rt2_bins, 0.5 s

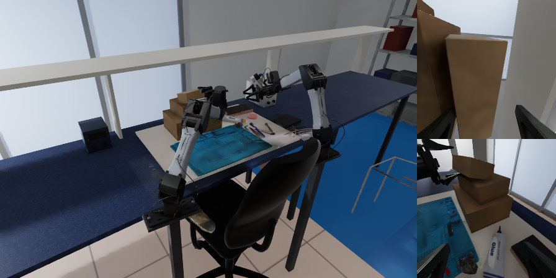R 506 -285 184, 40 89 -21, 91 -41 -1, 91. L 522 19 236, 98 20 7, -8 6 99, 76. Camera -668 604 745, 76 -41 -51, -47 -88 0

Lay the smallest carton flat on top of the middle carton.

0 128 128 128 128 128 128 2 121 127 129 128 129 128 44
